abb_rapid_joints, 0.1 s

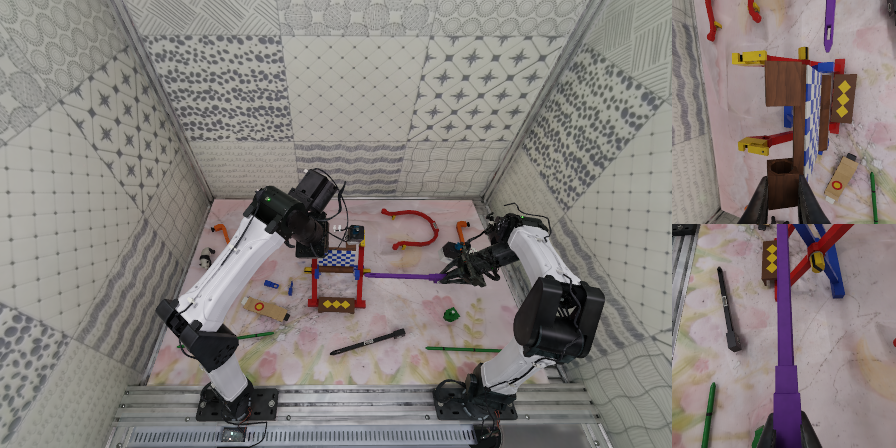R joints -13 96 80 -88 -43 -106, 276 -250 171, -2 70 -71, 100 -3 -6, 16. L joints -39 98 120 -86 -2 57, 296 87 308, 36 -25 -90, -92 3 -38, 21. Camera -118 57 881, 64 -1 -77, 0 -100 0
T_ROB_R: MoveAbsJ [-13.0,96.1,79.9,-87.5,-43.1,-106.4], vmax, fine, tool0;
T_ROB_R: g_MoveTo 15.9;
T_ROB_L: MoveAbsJ [-38.6,98.3,120.0,-85.7,-2.5,56.7], vmax, fine, tool0;
T_ROB_L: g_MoveTo 20.9;

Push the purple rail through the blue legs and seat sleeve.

T_ROB_R: g_MoveTo 0.0;
T_ROB_L: MoveAbsJ [-38.6,98.2,119.7,-85.5,-2.0,56.8], vmax, fine, tool0;
T_ROB_L: g_MoveTo 0.0;
